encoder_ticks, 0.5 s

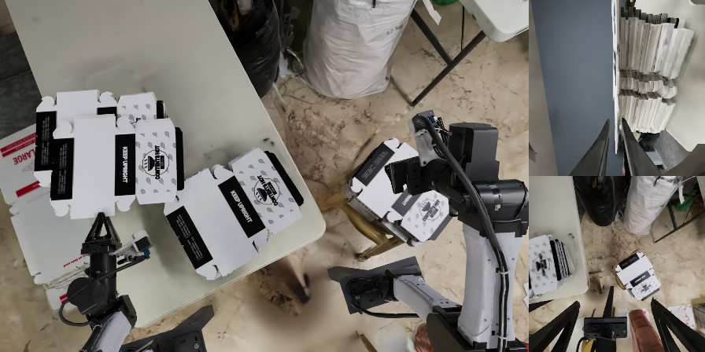R joints -14 76 99 -85 -5 -12, 266 -357 306, 48 -1 -88, -1 -100 1, 92. L joints 16 85 14 66 25 94, 367 340 152, 98 -16 -6, -6 5 -100, 14. Camera 165 -19 1028, 22 -5 -97, -28 -96 -1
1893,2913,3172,1077,1990,1915,92,2226,3010,2209,2797,2335,3121,14

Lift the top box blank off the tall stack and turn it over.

1893,2913,3172,1077,1990,1915,92,2228,3002,2202,2793,2337,3122,13
